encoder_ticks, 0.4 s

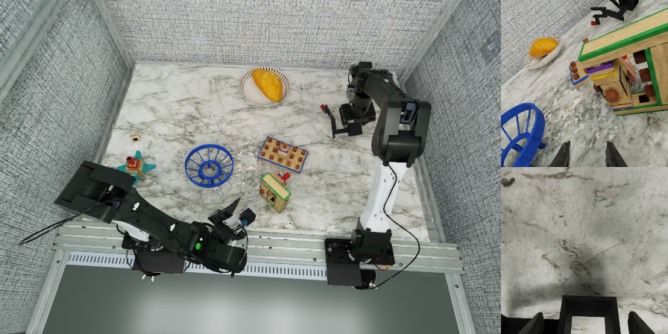R joints -1 128 102 -59 9 -7, 453 -332 46, 10 -16 -98, 11 -98 17, 63. L joints -105 79 22 -1 -72 -28, 96 52 102, 88 -41 -26, -48 -73 -48, 27. Camera -173 11 865, 46 3 -89, 6 -100 0
2039,3500,3211,1381,2147,1963,63,852,2948,2295,2034,1224,1734,27

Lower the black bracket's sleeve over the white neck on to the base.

2041,3495,3187,1421,2159,1976,59,852,2948,2295,2034,1224,1734,27
